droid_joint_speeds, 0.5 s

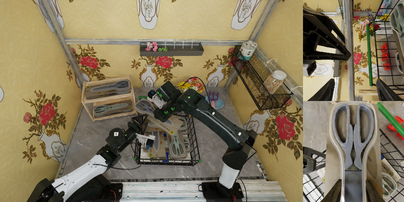R joints 49 104 117 -71 0 0, 293 19 275, 34 39 -86, 75 -66 0, 38. L joints -37 54 23 32 5 90, 270 84 253, 74 -67 -1, -1 0 -100, 67. Camera -127 57 884, 64 0 -77, -1 -100 0

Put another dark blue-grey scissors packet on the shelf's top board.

[0.00, -0.01, -0.02, 0.02, 0.00, -0.01, 1.00, 0.00, 0.10, 0.07, 0.00, 0.00, 0.00, 0.29]
